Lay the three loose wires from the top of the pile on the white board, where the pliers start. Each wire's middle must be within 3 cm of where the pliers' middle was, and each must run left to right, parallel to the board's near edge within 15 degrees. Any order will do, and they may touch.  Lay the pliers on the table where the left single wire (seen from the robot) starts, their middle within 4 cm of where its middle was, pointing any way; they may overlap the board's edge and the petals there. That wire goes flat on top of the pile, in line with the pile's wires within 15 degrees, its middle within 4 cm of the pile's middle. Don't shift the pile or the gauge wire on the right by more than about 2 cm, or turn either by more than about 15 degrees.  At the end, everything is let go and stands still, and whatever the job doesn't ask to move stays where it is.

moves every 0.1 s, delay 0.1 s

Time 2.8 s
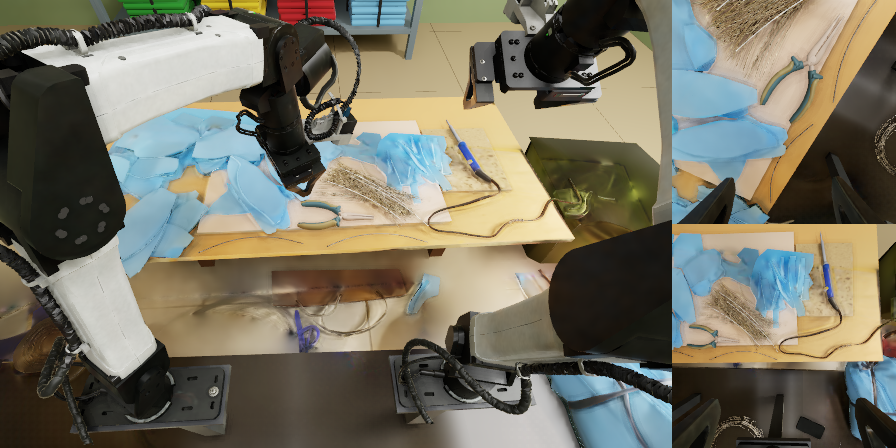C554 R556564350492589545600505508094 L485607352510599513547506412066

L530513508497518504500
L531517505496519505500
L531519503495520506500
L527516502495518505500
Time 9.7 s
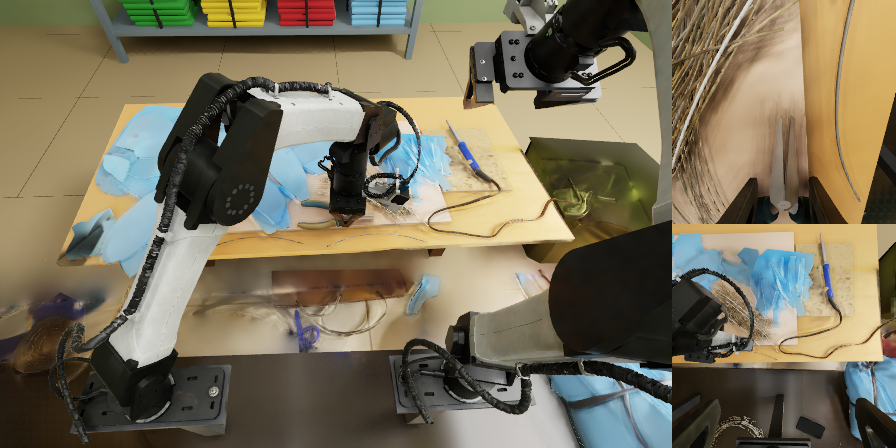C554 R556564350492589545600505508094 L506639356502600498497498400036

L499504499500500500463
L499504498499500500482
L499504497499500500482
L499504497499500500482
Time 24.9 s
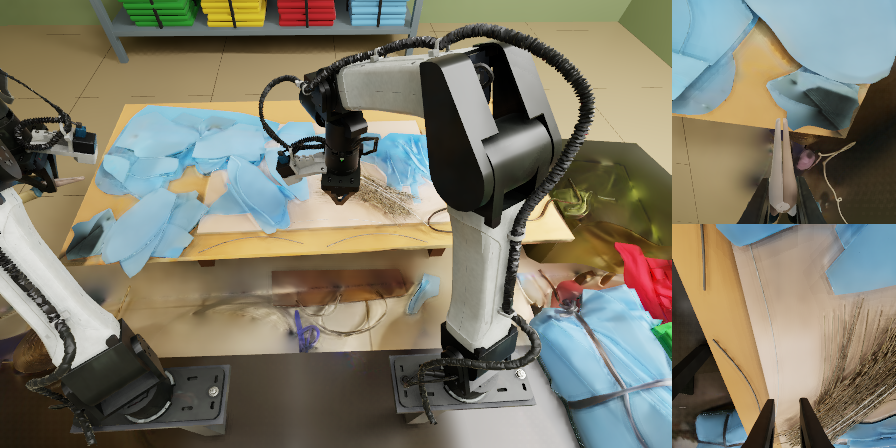C554 R505625361500600498511502599017 L372615355504600499526498404019

R535494494496520498500
R537497493496520498500
R529496493497516498500
R534493497498519499500
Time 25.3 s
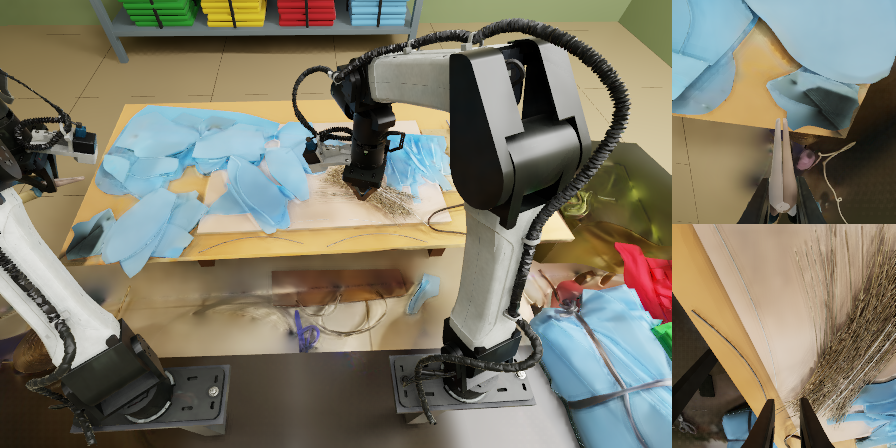C554 R517625362501600496530504595017 L372615355504600499526498404019

R535493498499520499500
R528494495498516499500
R533495497498519499500
R532496497499519499500
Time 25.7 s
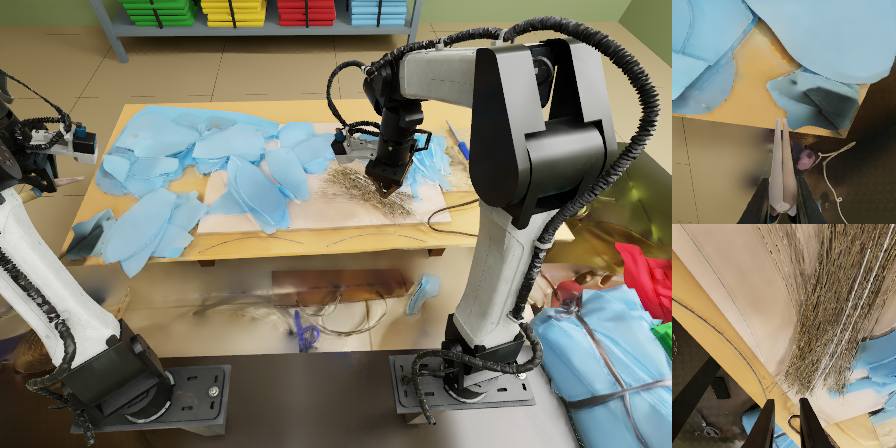C554 R526625364500600496545504589017 L372615355504600499526498404019

R527496495499517499500
R525500496499517500500
R520504498500517500500
R518507499500517500500
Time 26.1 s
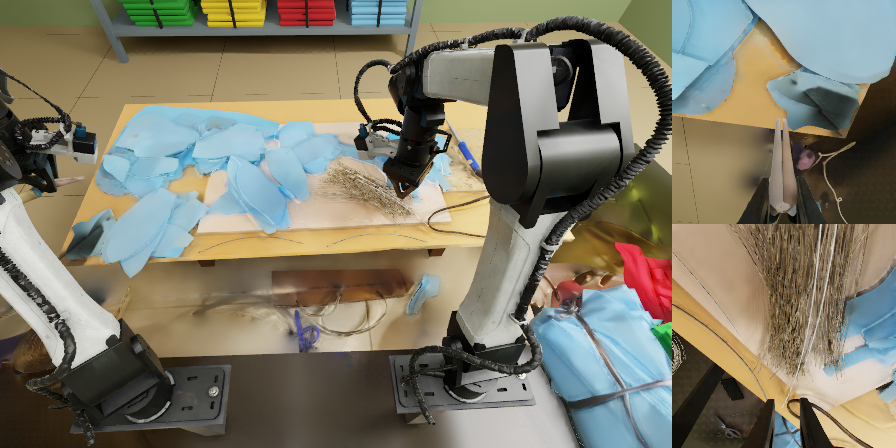C554 R535626363499600494559506581017 L372615355504600499526498404019

R512504501501513500500
R505505503502510500500
R500507503502508500500
R500510501501507500500
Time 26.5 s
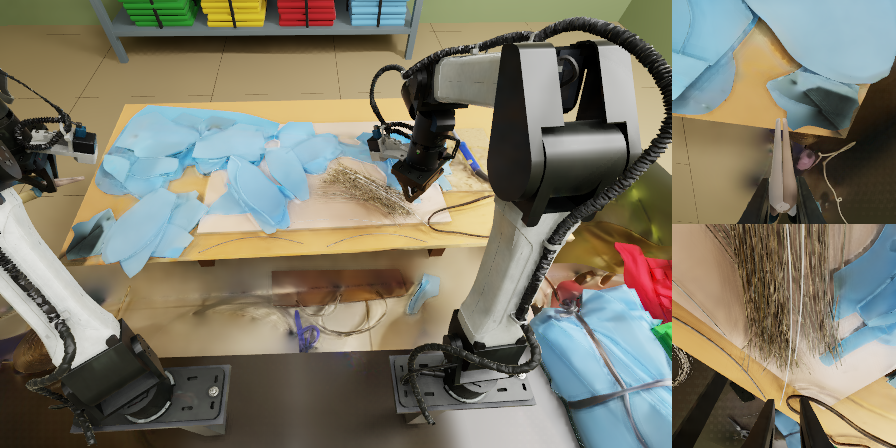C554 R539628363499600494566505575017 L372615355504600499526498404019

R500510501501507500500
R500510502501507500500
R499511502500507500500
R499512502500507500500
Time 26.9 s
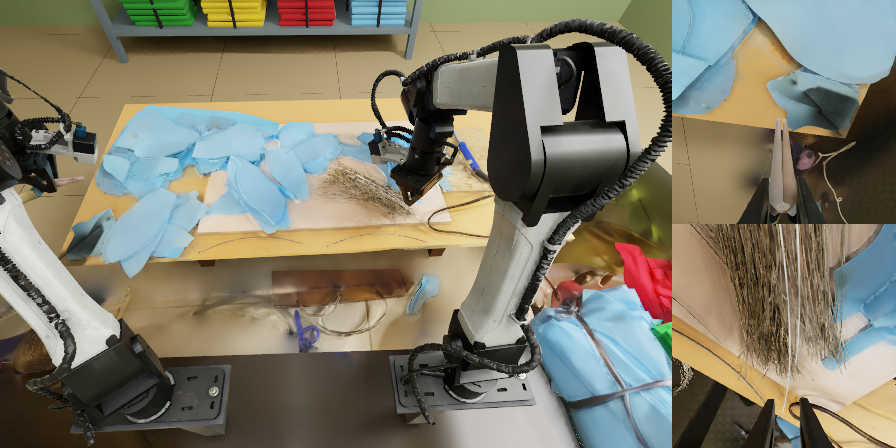C554 R539630363498600495569505572017 L372615355504600499526498404019

R500511501500506500500
R500510500499504500500
R500508500499503500500
R500507500499503500500
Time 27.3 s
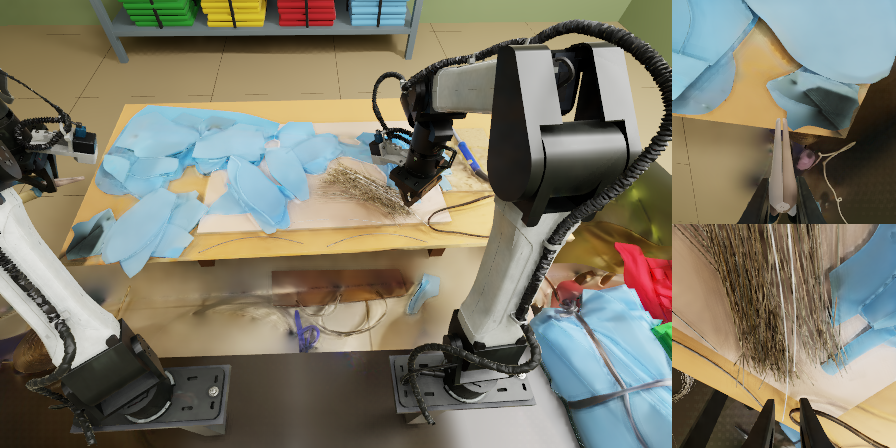C554 R539631363498600496571504570017 L372615355504600499526498404019

R500507499498503500500
R500507499498503499500
R500506499498503499500
R500504499
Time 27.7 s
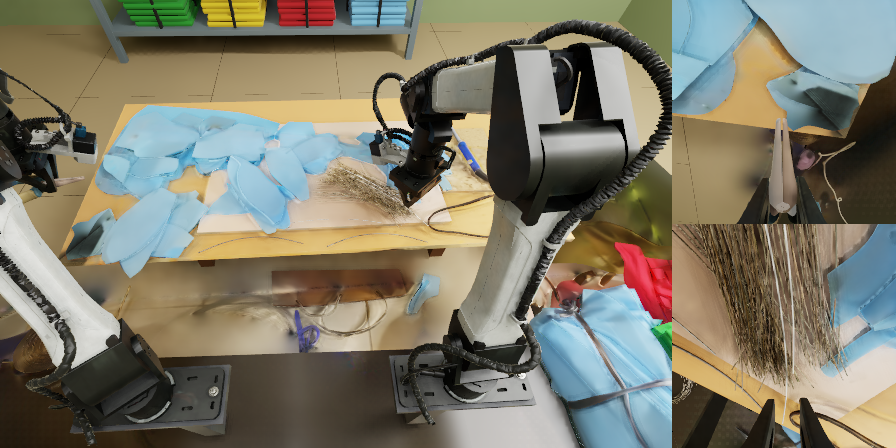C554 R539632363498600495572504569017 L372615355504600499526498404019

hold
hold
hold
R503504497
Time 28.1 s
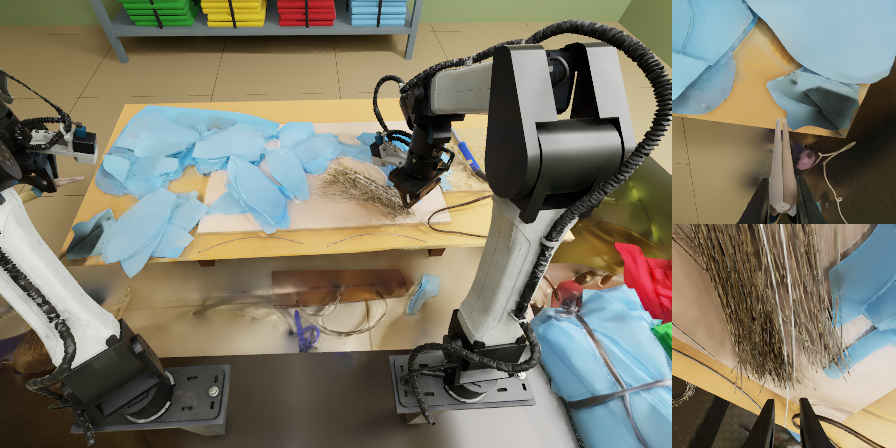C554 R539633363498600495574505568017 L372615355504600499526498404019

R505507495
R507508494
R508505496501500500500
R506504500
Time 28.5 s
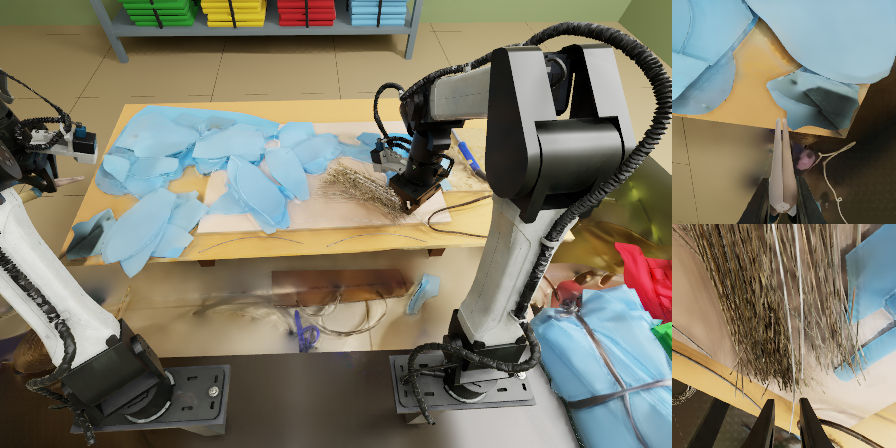C554 R540636361498600493574506567017 L372615355504600499526498404019

R504504502
R502504503
R502505503
R502504503
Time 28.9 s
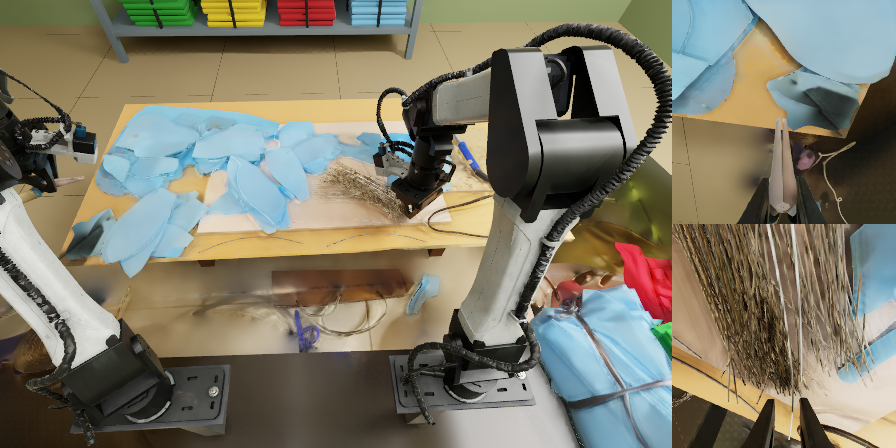C554 R541637360498600493575506566017 L372615355504600499526498404019

R502503502
R501501503
R502501502
R502501501
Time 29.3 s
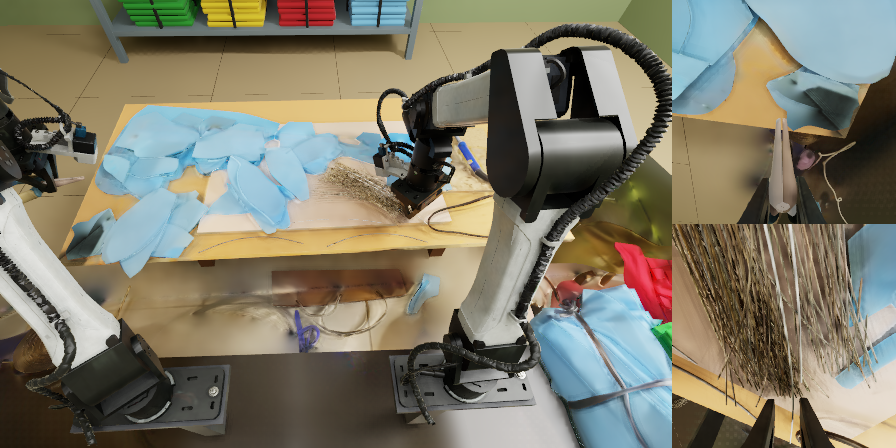C554 R540638361498600495575505566017 L372615355504600499526498404019

R502501501
hold
hold
hold
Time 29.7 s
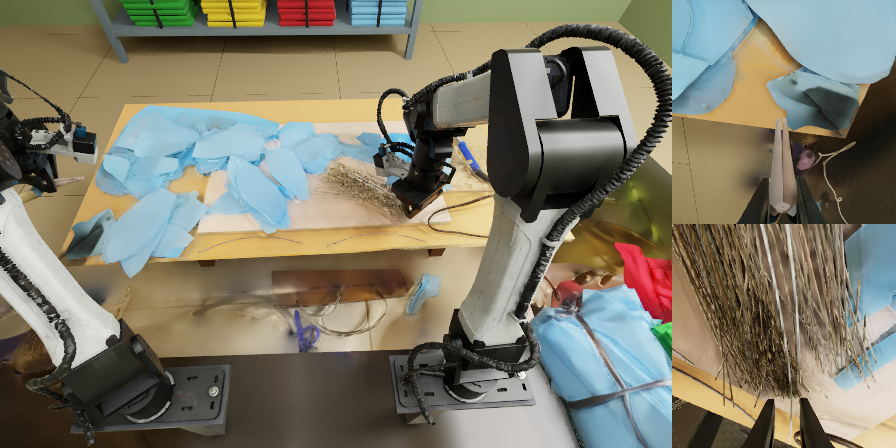C554 R541638361498600495574505567017 L372615355504600499526498404019

hold
hold
R500500500499500500483
R500500499499500500483
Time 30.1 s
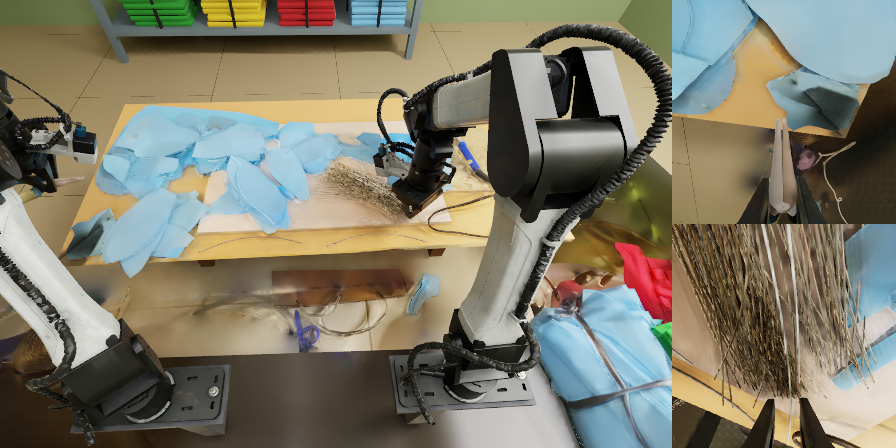C554 R541638361498600495574504567006 L372615355504600499526498404019

R500500500500500500495
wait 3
R500484500
R500469500
R496457499500493500500
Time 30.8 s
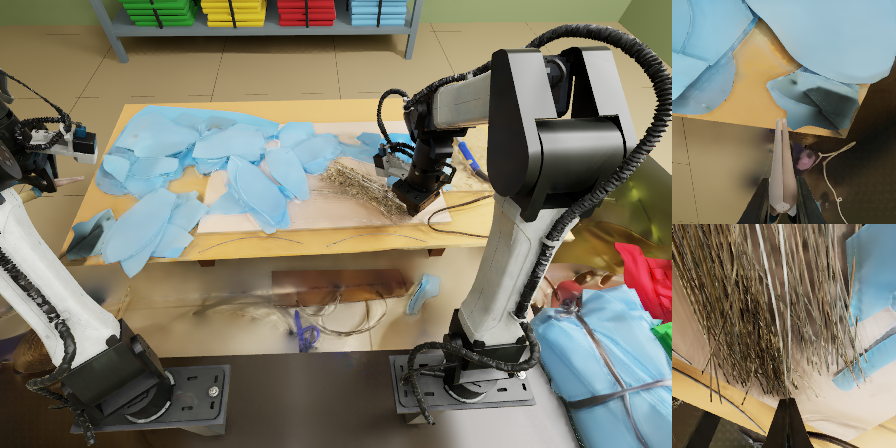C554 R541638361498600494574505568001 L372615355504600499526498404019

R492447499501484500500
R479453493501477500500
R468463487500473500500
R458477482499471500500
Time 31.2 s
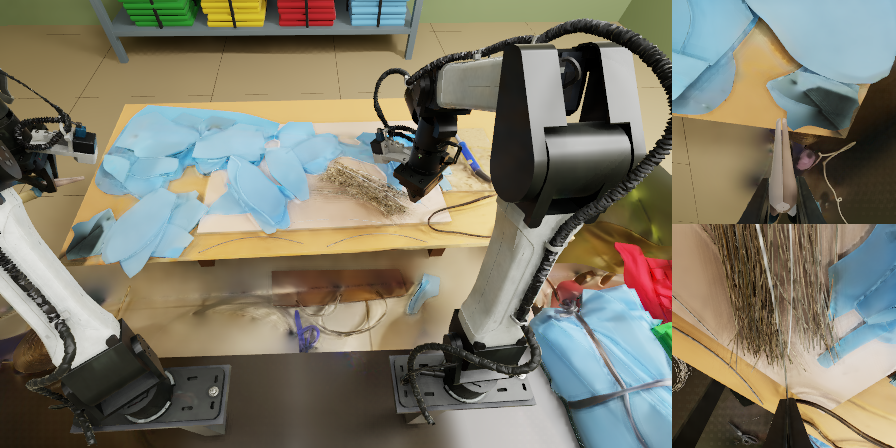C554 R537628362499600495562504578001 L372615355504600499526498404019

R456484482499471500500
R461491486501472500500
R465497489502472500500
R477497493502480500500
